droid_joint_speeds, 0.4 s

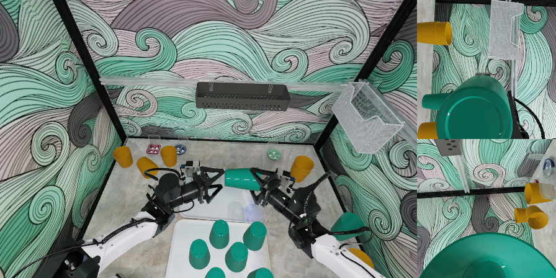R joints 22 70 34 34 -22 91, 338 -99 262, 72 69 -3, -3 -1 -100, 80. L joints -31 81 43 36 32 -90, 319 12 270, 46 -89 -2, 2 -1 100, 92. Camera -46 39 852, 69 3 -72, 5 -100 1

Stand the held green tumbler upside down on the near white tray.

[0.35, 0.01, 0.02, -0.02, 0.34, 0.00, 0.58, 0.00, 0.00, 0.00, 0.00, 0.00, 0.00, 0.04]
